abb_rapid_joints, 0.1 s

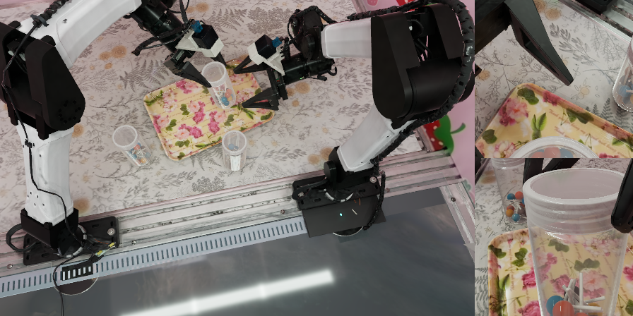R joints 4 91 44 -34 -73 -79, 244 -130 127, -1 96 -29, 100 0 -3, 91. L joints -39 129 121 -82 51 100, 259 -65 176, -48 -61 -63, -70 70 -14, 55. Camera -146 -33 710, 35 -8 -93, -20 -98 1
T_ROB_R: MoveAbsJ [3.5,91.1,43.7,-33.8,-73.1,-79.1], vmax, fine, tool0;
T_ROB_R: g_MoveTo 91.0;
T_ROB_L: MoveAbsJ [-38.5,129.0,120.7,-82.1,50.8,100.2], vmax, fine, tool0;
T_ROB_L: g_MoveTo 55.0;

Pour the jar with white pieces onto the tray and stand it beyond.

T_ROB_R: MoveAbsJ [8.5,97.1,48.7,-32.9,-73.4,-80.7], vmax, fine, tool0;
T_ROB_R: g_MoveTo 89.8;
T_ROB_L: g_MoveTo 40.3;
